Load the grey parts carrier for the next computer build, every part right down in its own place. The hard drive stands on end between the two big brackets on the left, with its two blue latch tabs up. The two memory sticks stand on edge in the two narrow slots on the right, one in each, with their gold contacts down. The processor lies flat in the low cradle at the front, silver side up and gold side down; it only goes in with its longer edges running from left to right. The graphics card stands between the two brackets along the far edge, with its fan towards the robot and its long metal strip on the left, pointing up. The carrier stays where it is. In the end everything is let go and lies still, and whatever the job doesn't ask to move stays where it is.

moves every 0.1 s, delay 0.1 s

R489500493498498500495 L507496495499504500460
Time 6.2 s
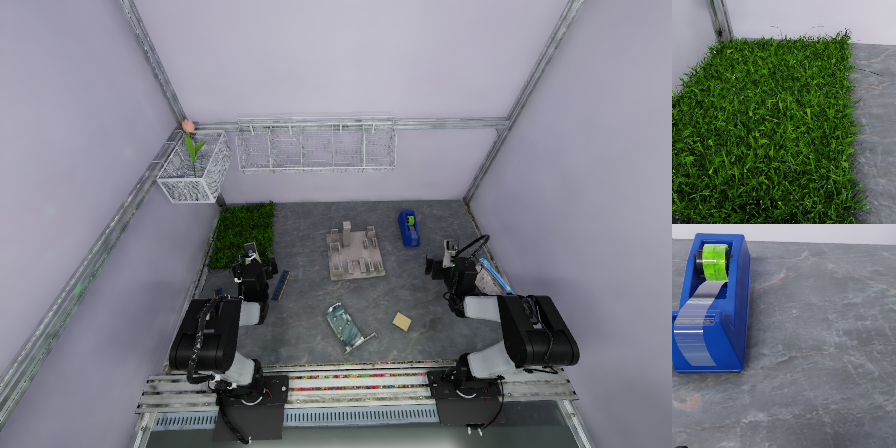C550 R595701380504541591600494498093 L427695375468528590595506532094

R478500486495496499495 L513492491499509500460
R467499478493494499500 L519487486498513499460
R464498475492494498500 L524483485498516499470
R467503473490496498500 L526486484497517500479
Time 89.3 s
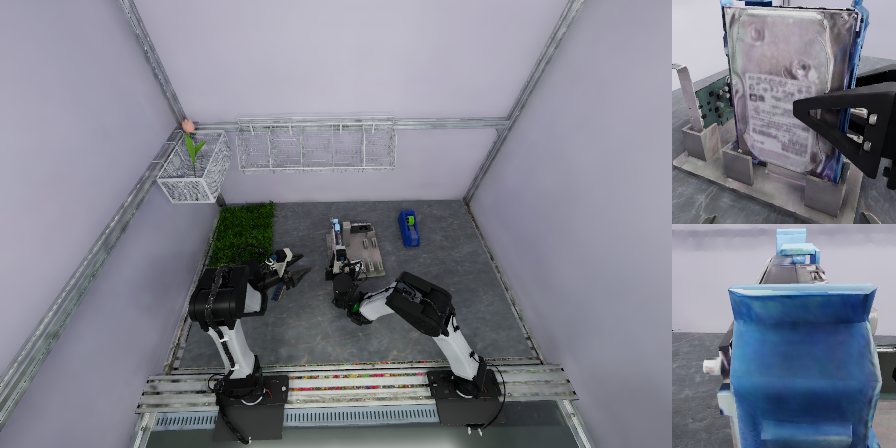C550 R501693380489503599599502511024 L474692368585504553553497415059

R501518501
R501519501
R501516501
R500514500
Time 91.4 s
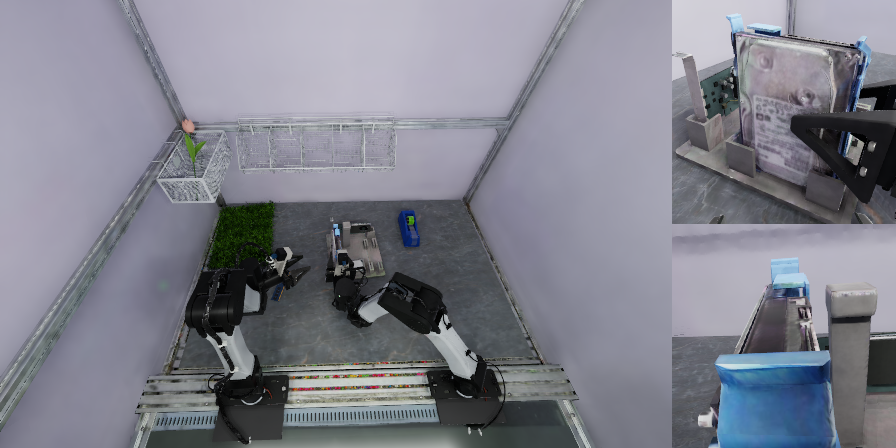C550 R501697380488500599599506512050 L474693369583509555556493417053

R502513479496500494500 L488520510479488510500
R504512465496499494500 L488524507477488511500
R505507454497498495500 L487527504476488511500
R503498463498499498500 L491523500481491509500
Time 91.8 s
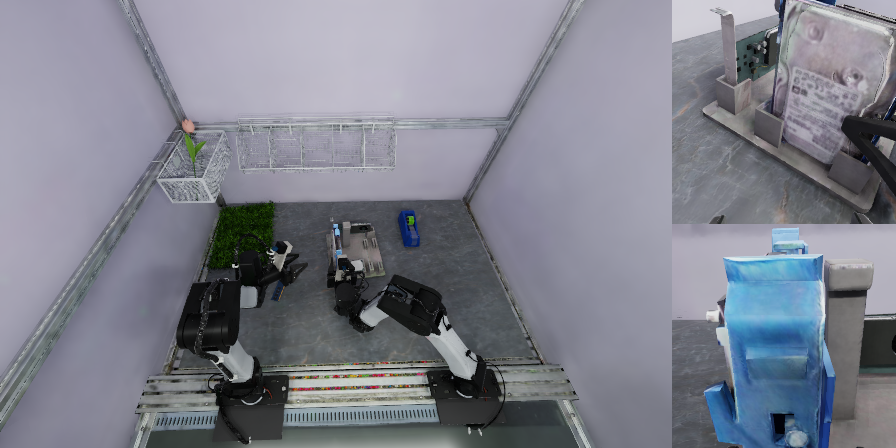C550 R502701373486504599599501514050 L469696372574528562567483428053

R504492470498498498500 L491521498481491510500
R506492474496496497500 L490519497480491511500
R507494476493491493500 L487516497479490513500
R503496479490486490500 L486516495479490514500
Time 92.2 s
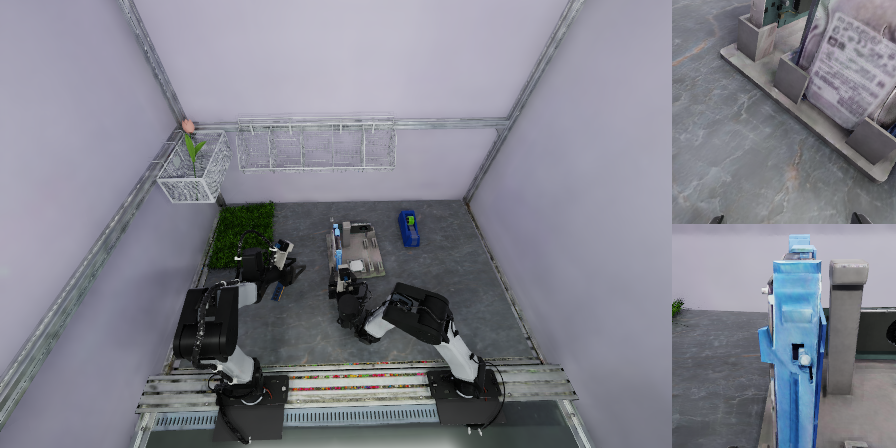C550 R503698365483504598599500517050 L467701372566544561574477437053

R499499483487481488474 L485518490477490515500
R497504485485479486474 L485520486476491515500
R498510485484477484486 L484517483476491515500
R500515486483477483500 L483515481477491516500
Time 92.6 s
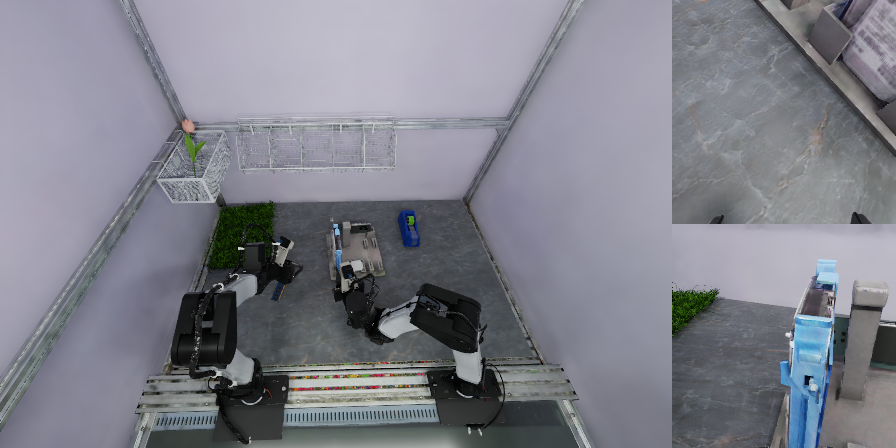C550 R503691361468512594594497533025 L463704371553563556583475450053

R500519484483477482500 L483512478477492516500
R500519482482476481500 L482511477477492516500
R500520480482476480500 L481508475476492517500
R502519480482476480500 L480507472476492517500
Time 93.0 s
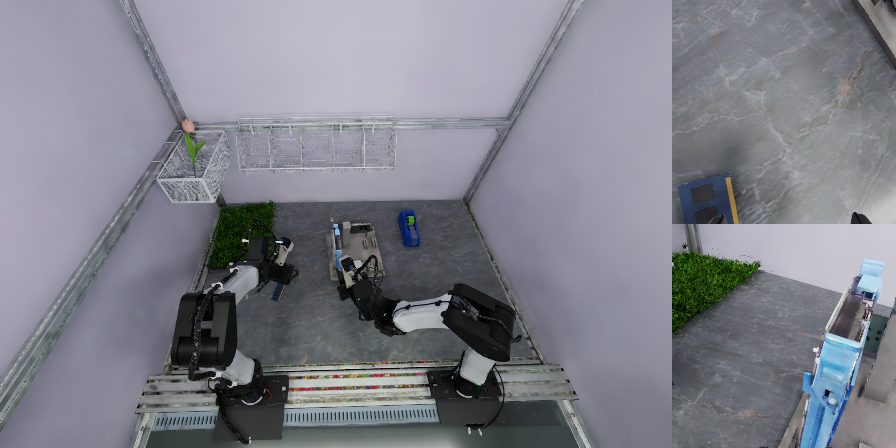C550 R502688360451526583585492552025 L459707367539580545589479461053

R501516480483475481500 L480507469475492517500
R500512480483475482500 L479508466474492517500
R500509479483475483500 L479507464473492518500
R500509477483475483500 L478505462473493518500
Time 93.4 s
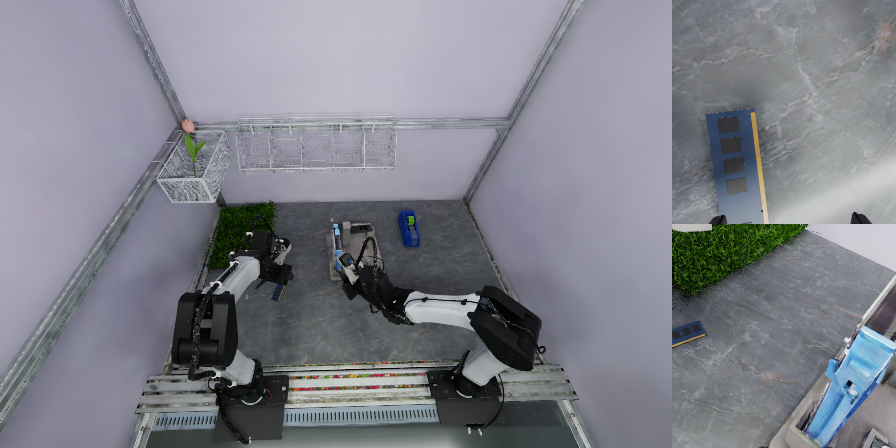C550 R502687357439545565568489572025 L454706360521593529595487471053

R502509475483475483500 L477502460473493519500
R504510474483475483500 L476500459473493519500
R505509473483475483500 L482501467479495514500
R506507473482475483500 L488502475485497509500
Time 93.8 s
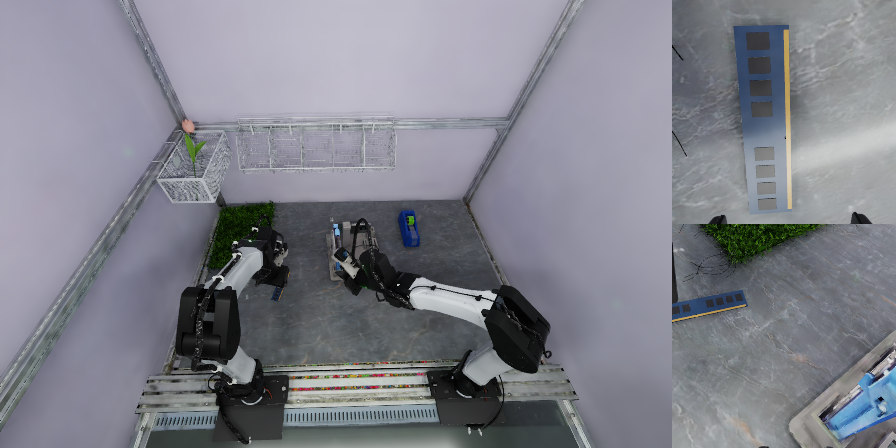C550 R502686355433557548553490585025 L449705354507599512597496478053

R507507472482475483500 L492503482489498506500
R508512471481475483500 L496502488492499504500
R510519469479475481500 L497502491494499503500
R511521468478475481500 L498502493495500502500
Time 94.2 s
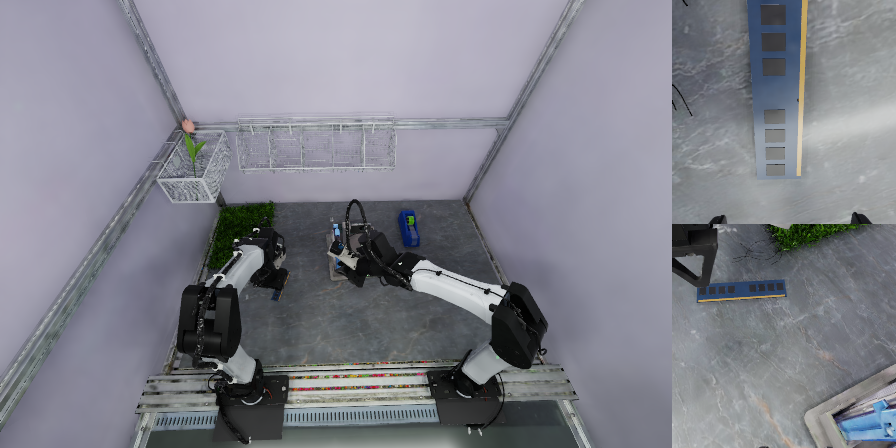C550 R501680353431567528532493594025 L447706350502600505598499480053

R512517467479475481500 L498502494496500501500
R513514466479475482500 L499501497
R514513466479476482500
R516512466479478483500
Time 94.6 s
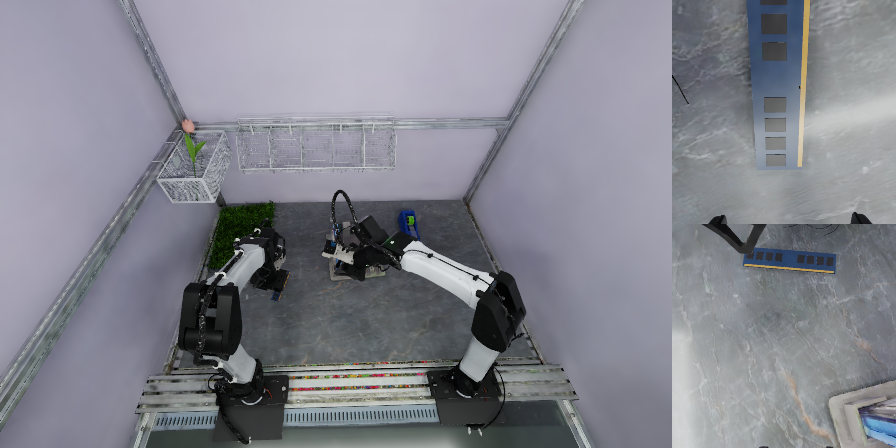C550 R500679351437578506511501599025 L447706348501600501598499480053

R517513467481481485500
R518511467481482485500
R517509468480482485500
R516507471481484486500
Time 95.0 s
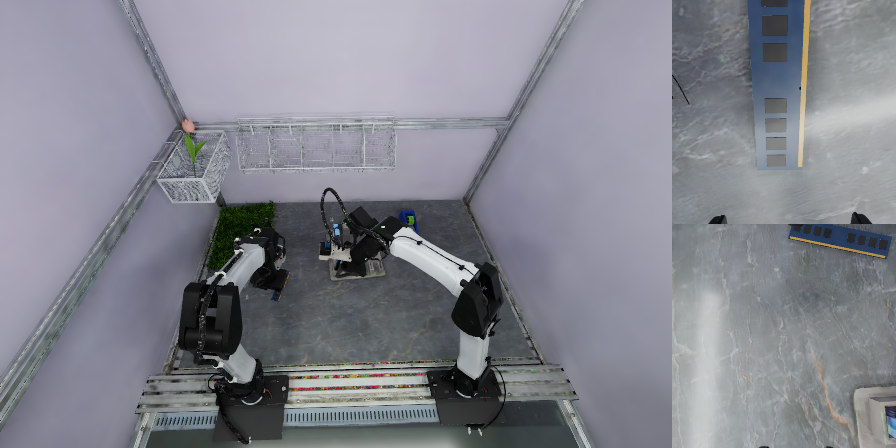C550 R501679348446584489493509599025 L447706348501600501598499480053

R517510471483489488500
R518510472485493490500
R516508475487496492500
R512507480489498494500
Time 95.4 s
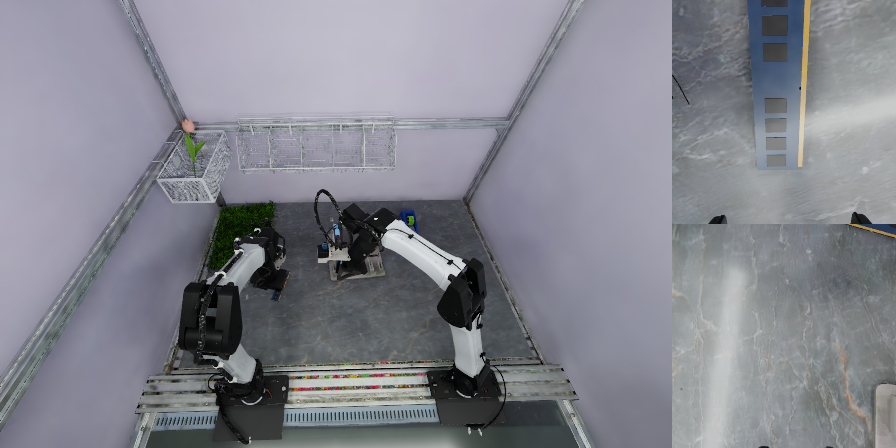C550 R502679346454586478484516597025 L447706348501600501598499480053

R509507482490499495500
R509507483490499495500
R508507485491499495500
R507507488492499496500
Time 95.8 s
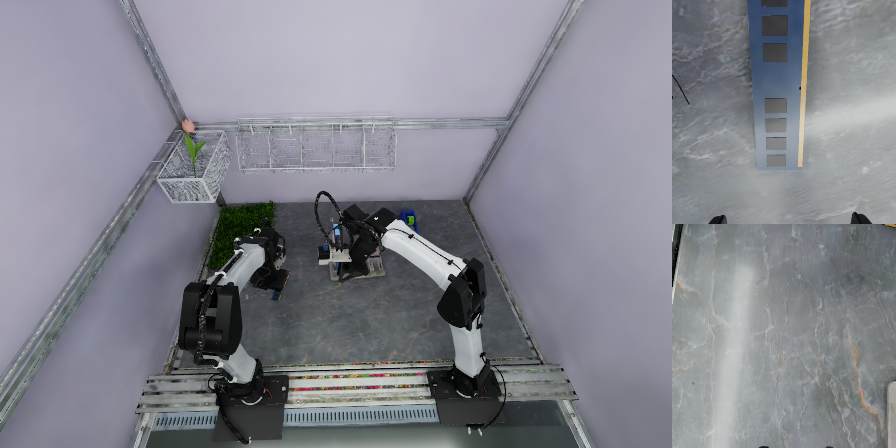C550 R503679344455586475483519597025 L447706348501600501598499480053

R505505492495500497500
R503502495497500498500
R502500497
hold
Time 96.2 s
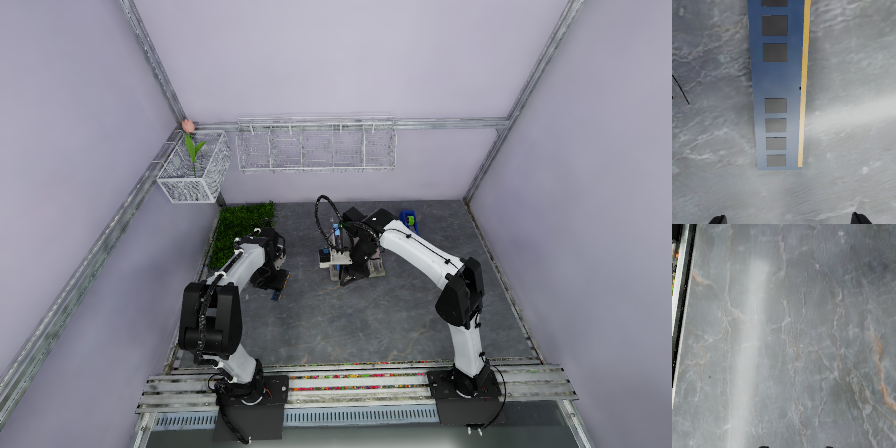C550 R504681342458586471483525595025 L447706348501600501598499480053

hold
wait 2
L499512500
L499522501
L499528501
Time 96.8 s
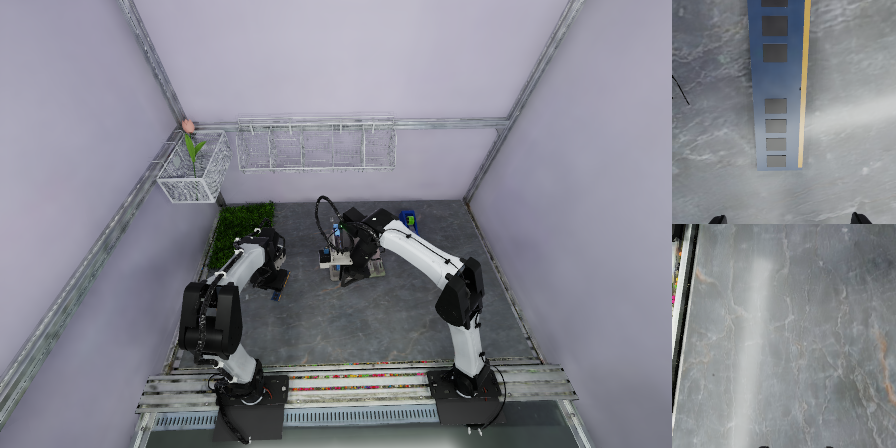C550 R505681341458586470484525595025 L447708348501600501598499480053

L499528501
L499523504502501500500
L499518505503502500500
L499516504
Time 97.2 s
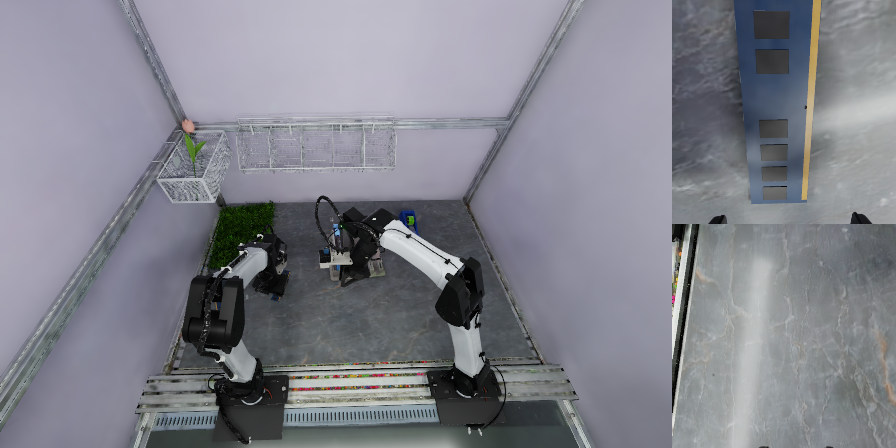C550 R505681341458586470484525595025 L447714348501600499598499480053

L499513502
L499512501
L499512501
L499514500
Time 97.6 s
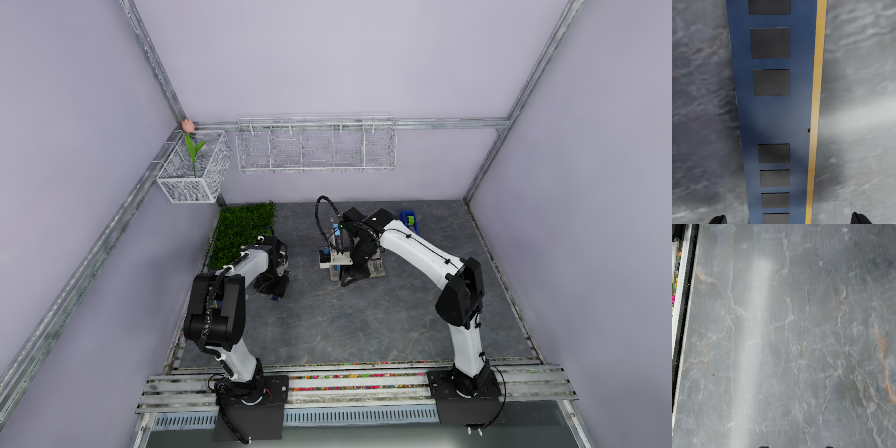C550 R505681341458586470484525595025 L447717349501600501598499479053

L498514499
L498511499
L498507499
L499505500
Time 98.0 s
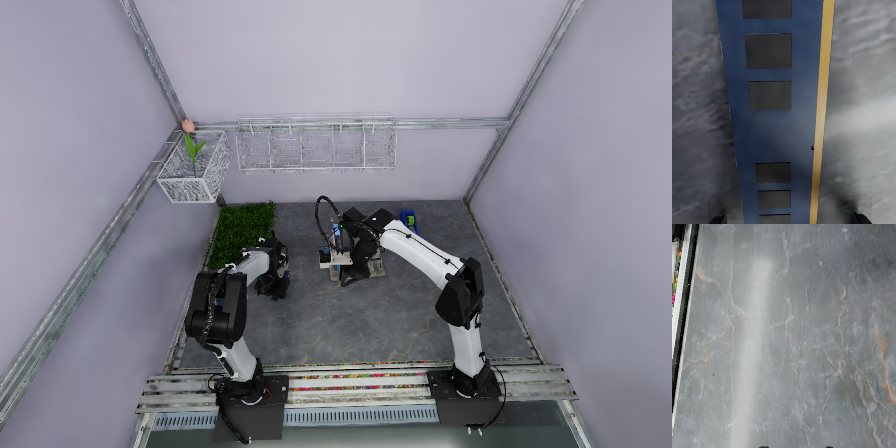C550 R505681341458586470484525595025 L447720349501600501598499479053

L498505499
L498505498
L498505498
L499504498
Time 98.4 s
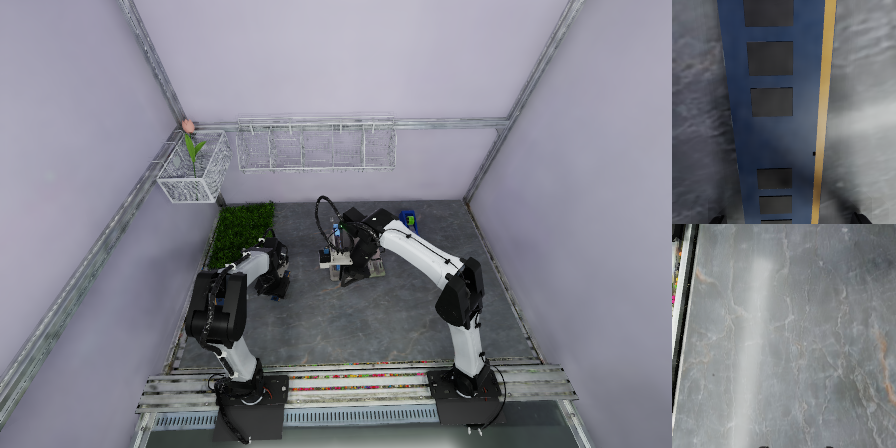C550 R505681341458586470484525595025 L447720349501600502598499478053

L499503498
L499503498
L499503498
L499503498
L499503498
L499503498
L499503498
L499503498
L499503498
L499503498
L499503498499500500460
L499503498499500500460
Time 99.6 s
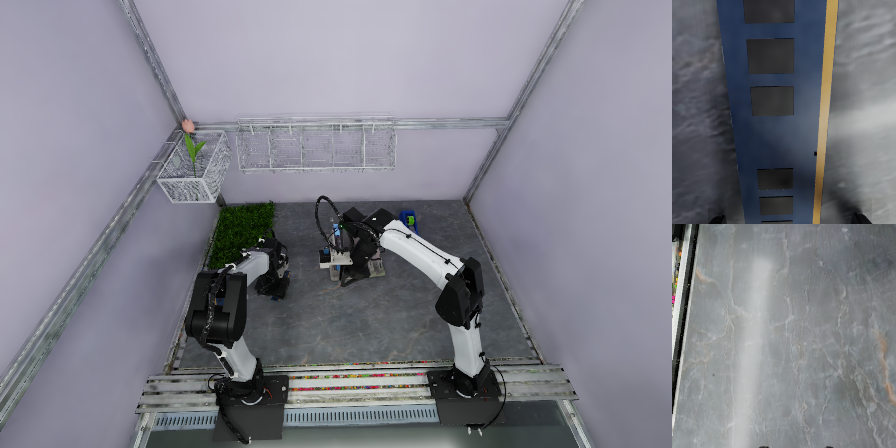C550 R505681341458586470484525595025 L447720349501600502598500478044

L500503498499500500465
L501503497499500500471
L501503497499500500471
L501503498499500500471
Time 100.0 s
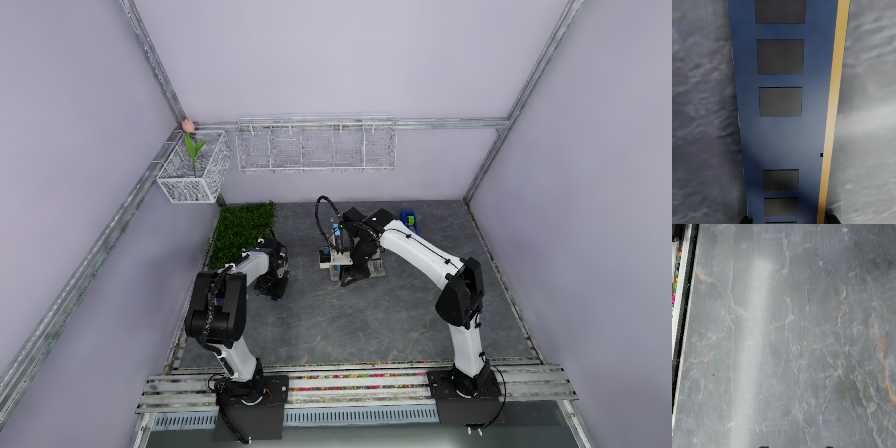C550 R505681341458586470484525595025 L446720349500600502598500478029

L501503498
L501503497
L501503498
L501503497
L501503497
L501503497
L501503497
L501503497
L501503498
L501503497
L501503497
L501503498
L501503497
L501493497
L501483497
L501471495500501501490
L502460495502503503490
L503456493507507506490
L504458492511510509490
L505467487513513512490
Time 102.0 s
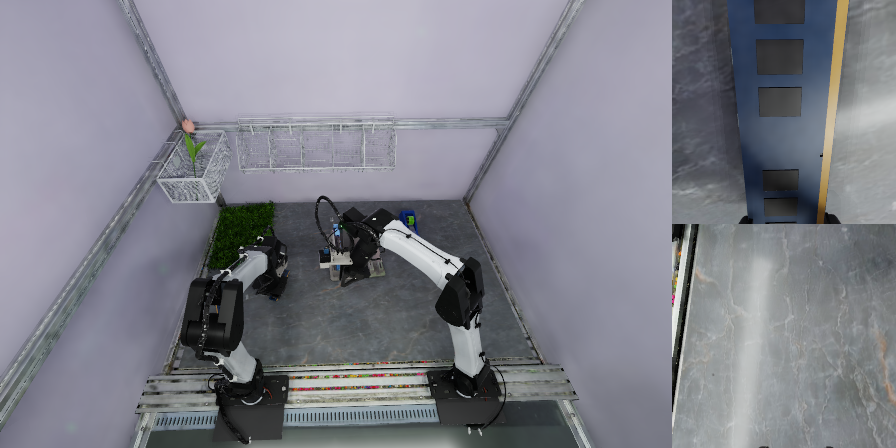C550 R505681341458586470484525595025 L447713347498600504597503475029

L503478481513514514490
L502483480514515516490
L502483485516515517490
L504480493519515516490
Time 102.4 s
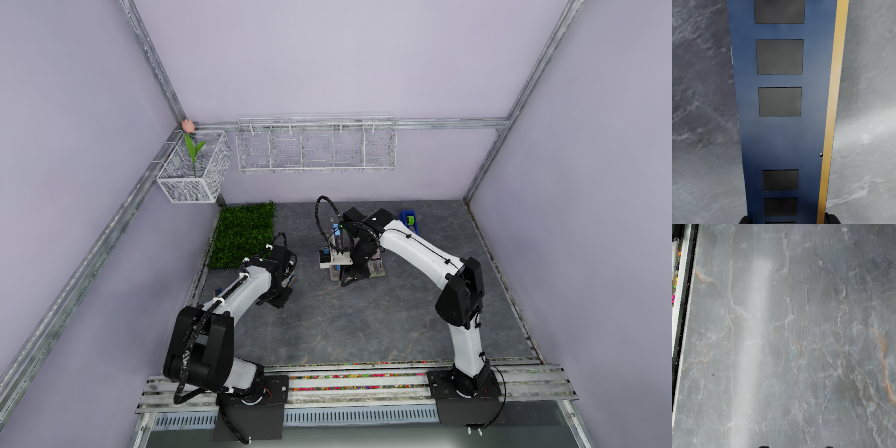C550 R505681341458586470484525595025 L450708339487598514590518460029

L504480496520514516490
L506480498520514516490
L507479498521514516490
L509479500521513515490
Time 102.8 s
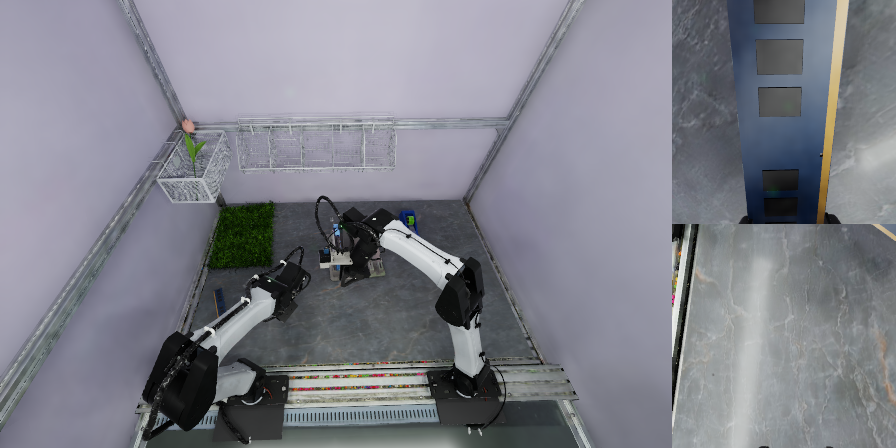C550 R505681341458586470484525595025 L453706334477592531576537447029

L510478501522512515490
L512478504522511514490
L514477505522511513490
L516476507523511513490
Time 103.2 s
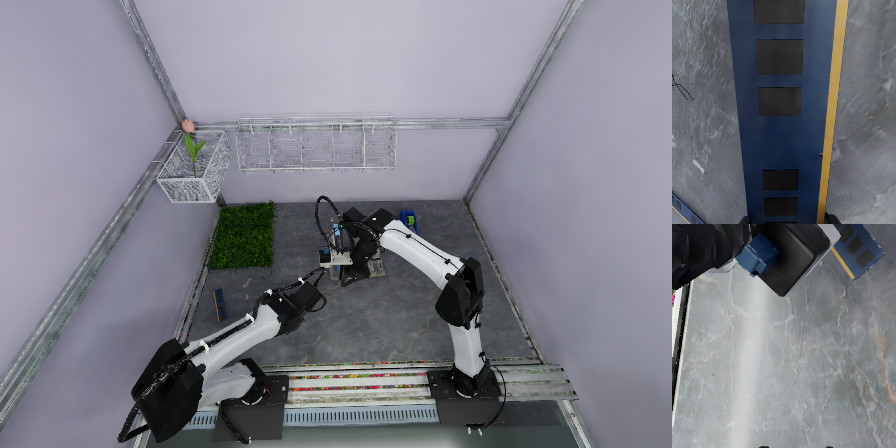C550 R505681341458586470484525595025 L458704331471582549557556439029

L518475508523511512490
L521476509523511512490
L522477509523511512490
L525477510523511511490
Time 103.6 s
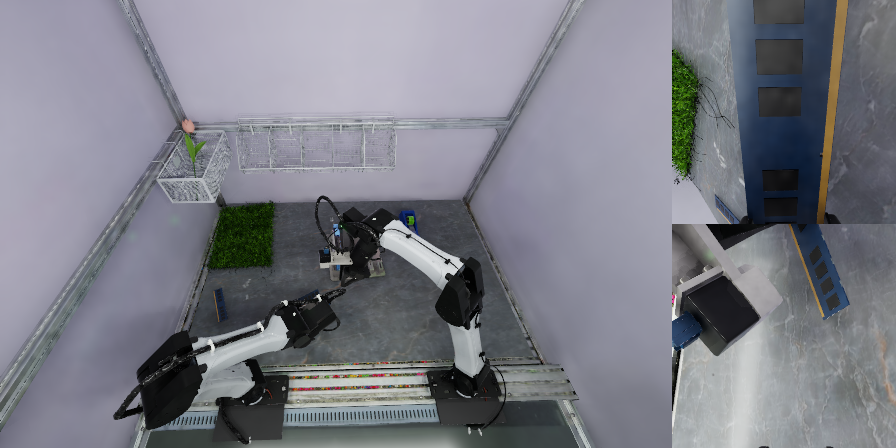C550 R505681341458586470484525595025 L464701331470569566535572441029

L527476511523512511490
L529475513523512510490
L531475514523513511490
L523477512518509507490
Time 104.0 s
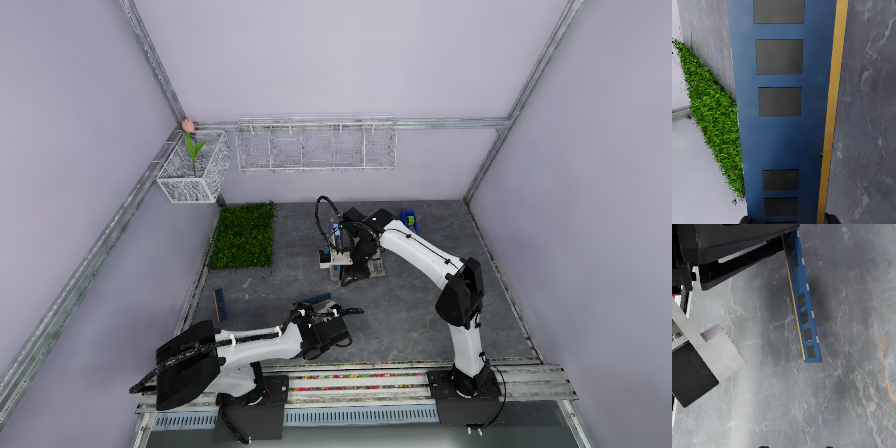C550 R505681341458586470484525595025 L473698332473554580515584448029

L522478511517509506490
L522478509516508505490
L523480508515508505490
L519481507513506503490
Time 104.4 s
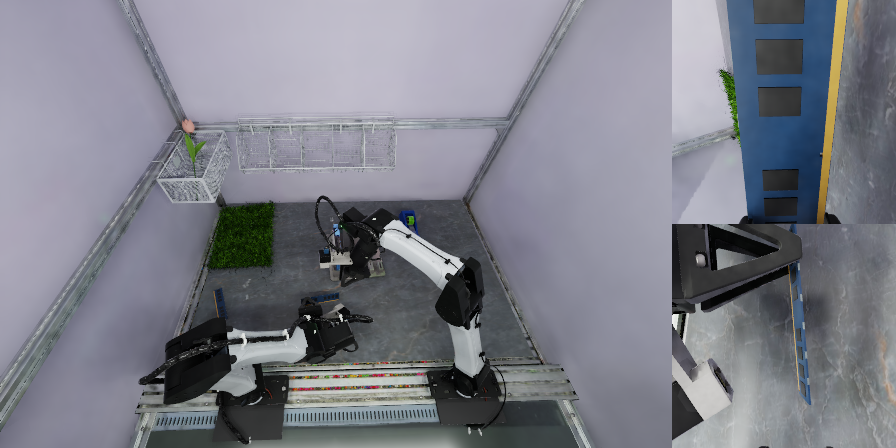C550 R505681341458586470484525595025 L478696334478543588502590457029

L516481507512505502490
L514482506511504501490
L515483505510504501490
L515483505510504501490
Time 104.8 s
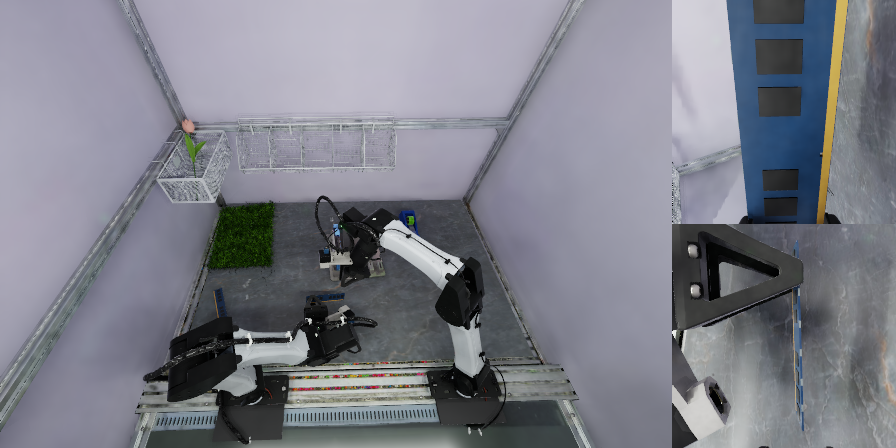C550 R505681341458586470484525595025 L482695336482536591494592462029

L515483504510504501490
L515483504510504501490
L513484503509502499490
L509485503507501498490
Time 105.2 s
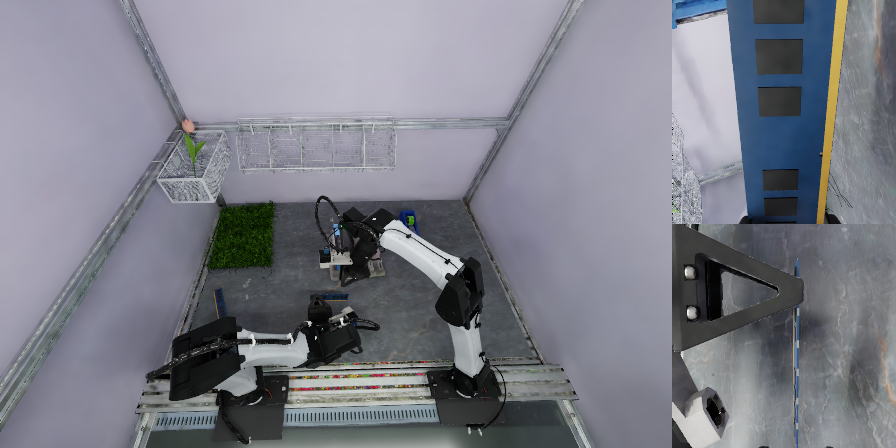C550 R505681341458586470484525595025 L485695336485532594487593467029

L507485502506499496490
L505486501506499496490
L504486501505499496490
L504487501505499496490
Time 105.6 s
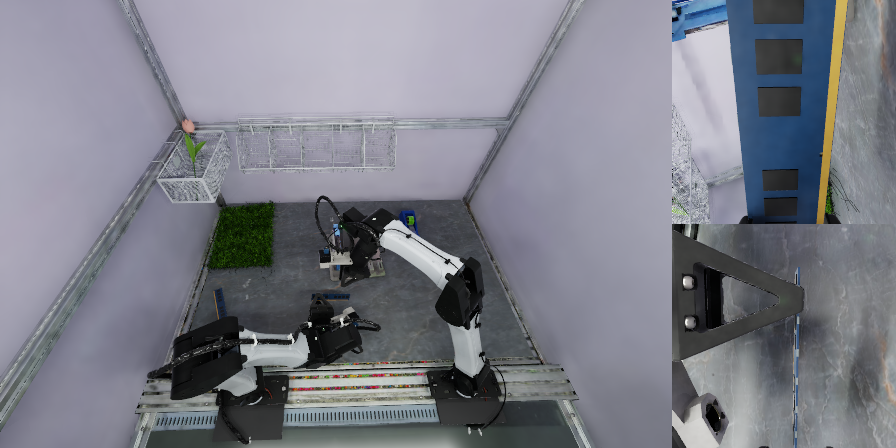C550 R505681341458586470484525595025 L486694337486530594486594468029

L504488501504499496490
L503490501504499496490
L503491501503499496490
L503493501502499496490
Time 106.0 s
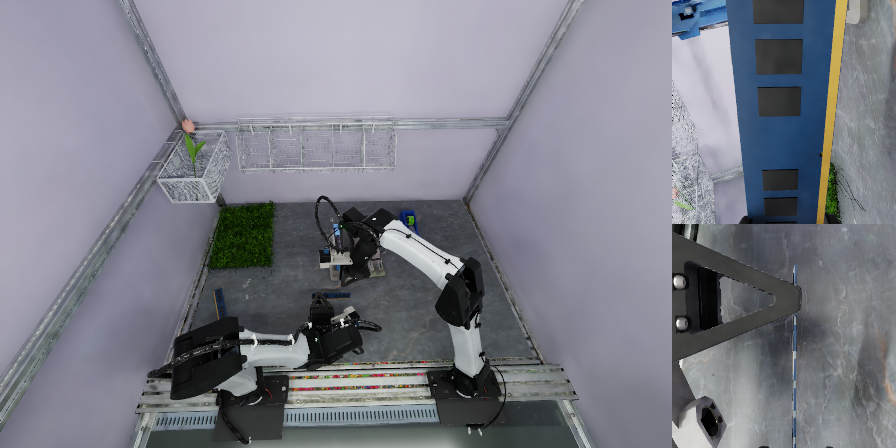C550 R505681341458586470484525595025 L486692337486527595487595471029

L503495501
L502497501
hold
hold
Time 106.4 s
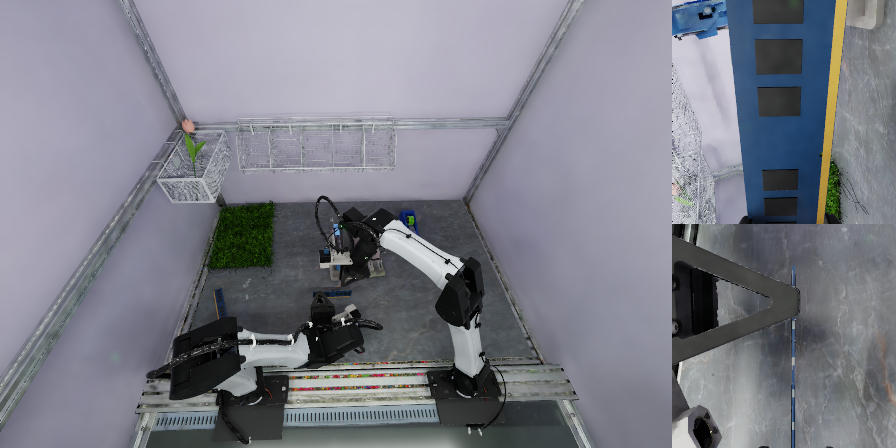C550 R505681341458586470484525595025 L487691337486526596489596473029

hold
hold
hold
R494509498
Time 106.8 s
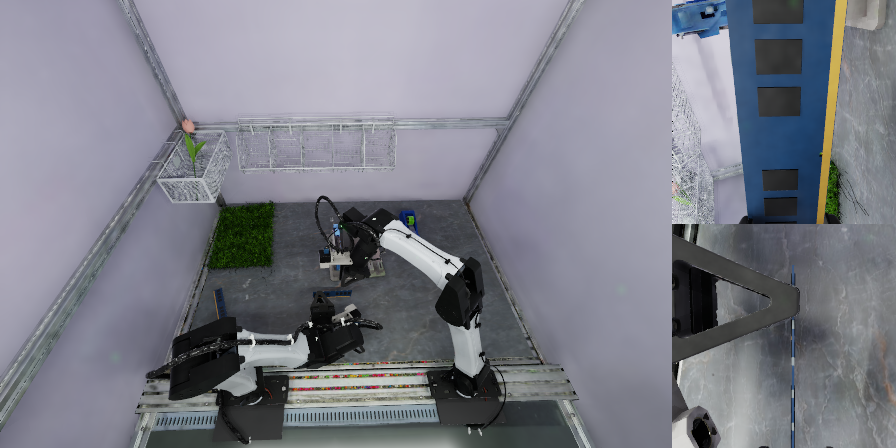C550 R505681342458586470484525595025 L487691337486526596490596473029

R490517496
R490520496
R490523493
R490520495
R491519496
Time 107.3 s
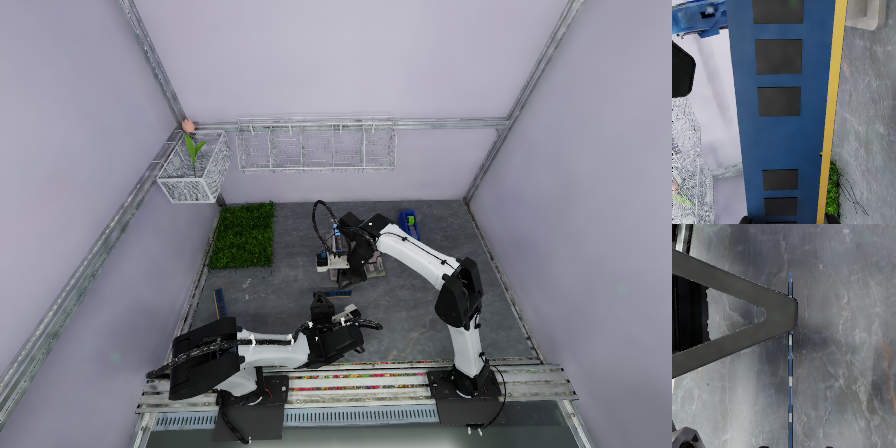C550 R502685340458586470484525595025 L487691337486526596490596473029

R492517497
R493516496
R494516496
R495517496
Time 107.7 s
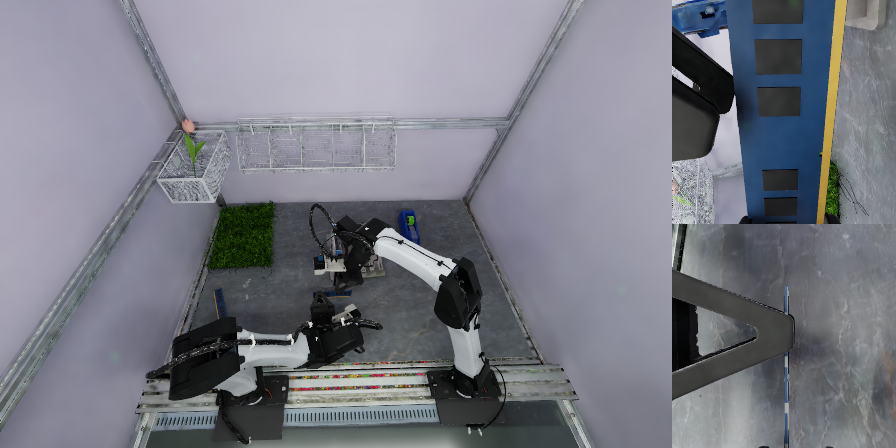C550 R500688340457586471484524596025 L487691337486526596490596473029

R495517496
R496517496
R497516496
R499514496
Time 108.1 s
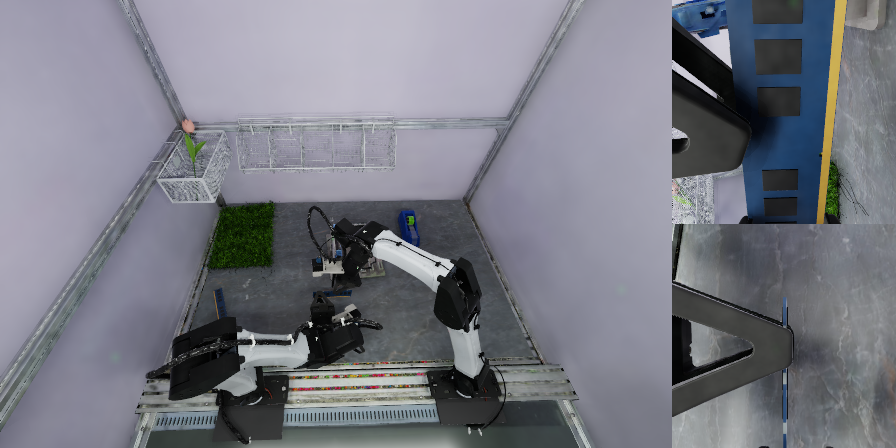C550 R499689339457586471484524596025 L487691337486526596490596473029

R500513497
R500512497
R500512496
R501512496
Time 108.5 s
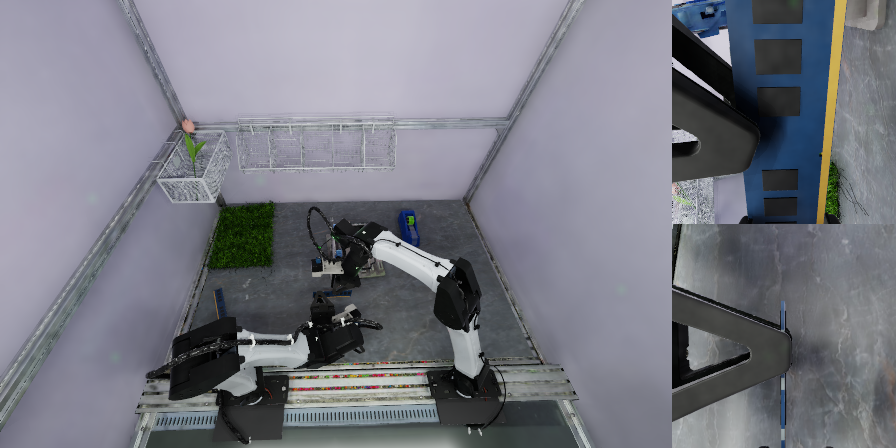C550 R498690339457585472484524596025 L487691337486526596490596473029

R501511497
R500508498
R500504500
hold
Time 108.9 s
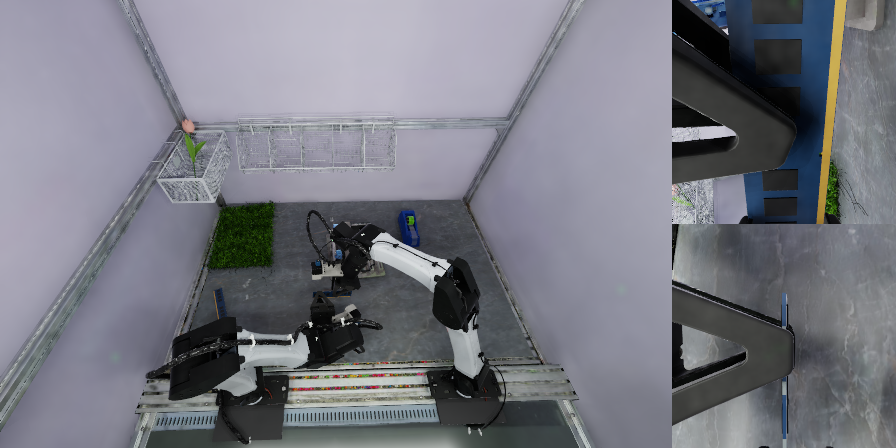C550 R499692338458586470484525595025 L487691337486526596490596473029

hold
hold
R500500500501500500476
R500500500501500500476
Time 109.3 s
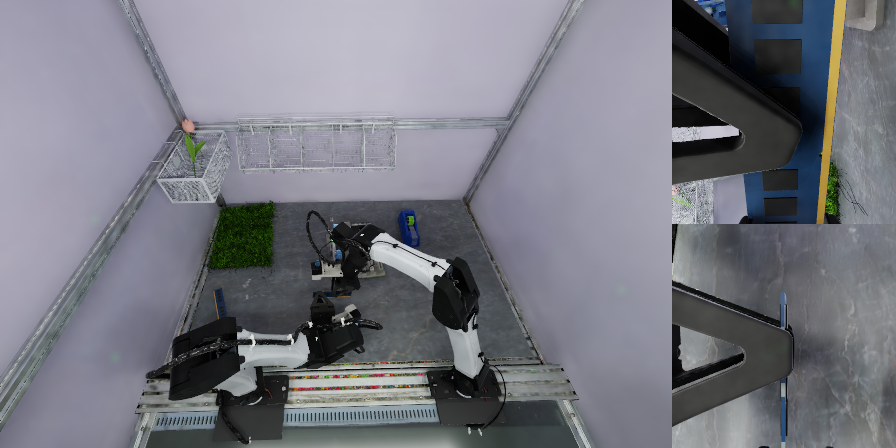C550 R498693338458586470484525595018 L487691337486526596490596473029

R500500500501500500491
hold
R500499502
R500499502
R500499502 L500499500500500500523
R500499502 L500499500500500500523
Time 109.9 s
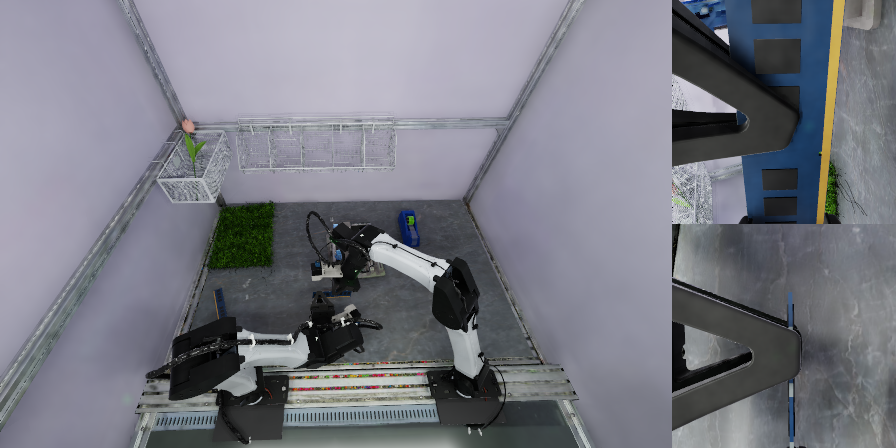C550 R498693338458586470484526595003 L487691337486527595490595472030

R500499502 L500499500500500500521
R500496499
R500496497
R500496497
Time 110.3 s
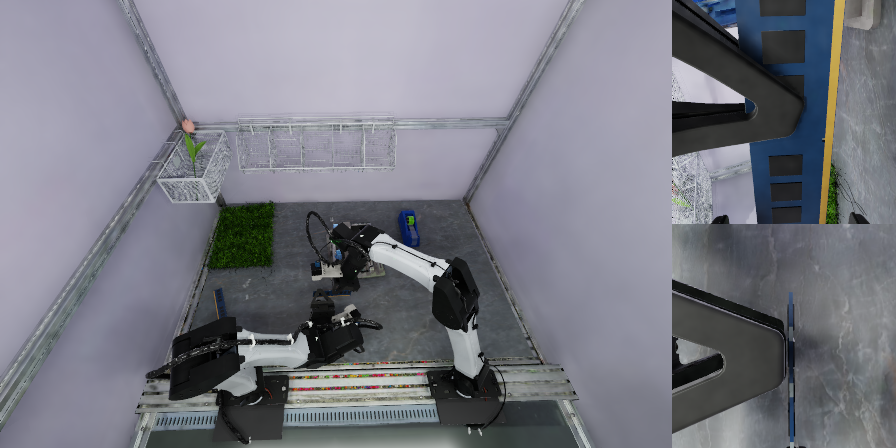C550 R499694339459587472485523596003 L487691337486527595490595472051

R500496497 L501498495
R500496497 L502497491
R508496502499505500499 L501495486
R516496507499509499499 L498495483
R527496516500516499499 L490497486500495498500
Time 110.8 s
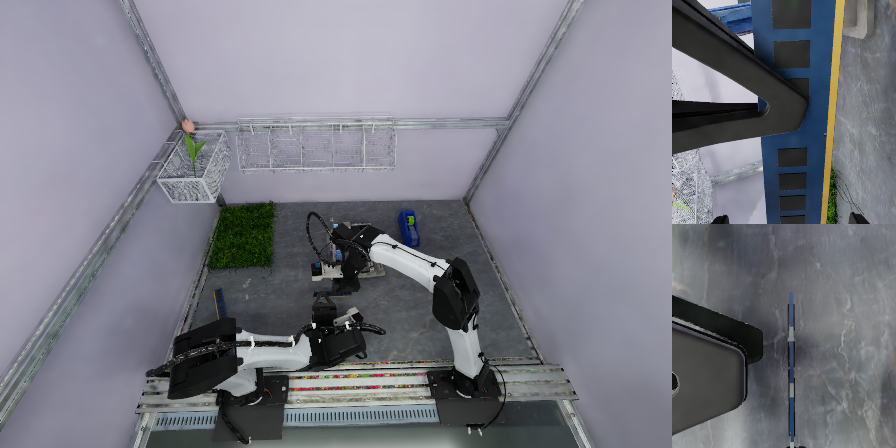C550 R500694338460587472486525596003 L489690334489528595490595471051

R533494526503522498499 L483500489499491497500
R526494525504519499499 L481501494499492498500
R525494527505520498499 L474503498498489496500
R527497529505521497499 L468505501496487493500
